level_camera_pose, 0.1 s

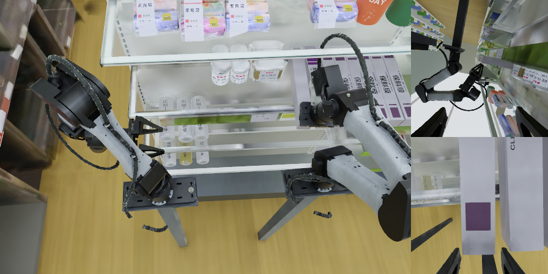R 306 794 454, 1 92 39, 100 0 -3, 48. L -131 798 383, 96 27 7, -13 23 96, 80. Camera 1132, 0 90 44, 100 0 0
R577699364501592539600500497048 L467700346596527507487523596080

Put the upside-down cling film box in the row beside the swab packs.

R574694359503593537600499496048
